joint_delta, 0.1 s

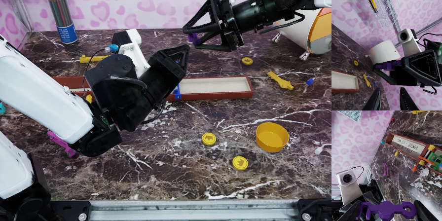R joints 26 88 66 -20 -51 27, 298 -12 230, 7 90 -43, 43 -41 -80, 66. L joints -61 83 19 72 -26 -57, 248 18 220, 82 -56 11, -35 -35 87, 27. Camera -219 45 540, 70 1 -72, 0 -100 -2

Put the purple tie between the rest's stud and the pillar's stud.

R500500500500500500494 L514507507498519497499
